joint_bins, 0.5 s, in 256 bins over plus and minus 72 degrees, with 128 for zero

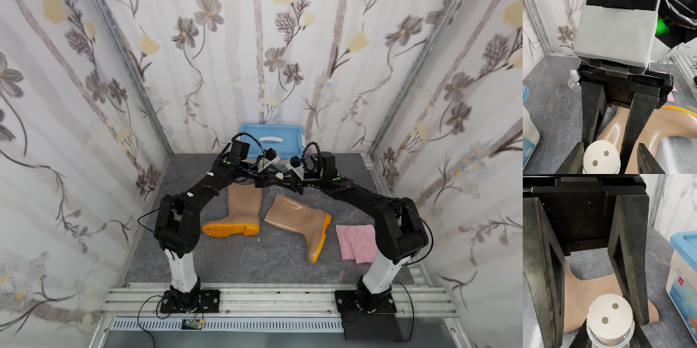R joints 20 101 68 5 -56 -24, 386 -21 219, 18 95 -27, 98 -20 -2, 31. L joints -23 107 89 -23 58 34, 380 -10 248, 4 -93 -36, -100 -6 4, 45. Camera -134 51 882, 64 1 -77, 0 -100 -1

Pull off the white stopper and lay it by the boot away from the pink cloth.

128 128 128 128 128 128 55 128 128 128 128 127 127 121
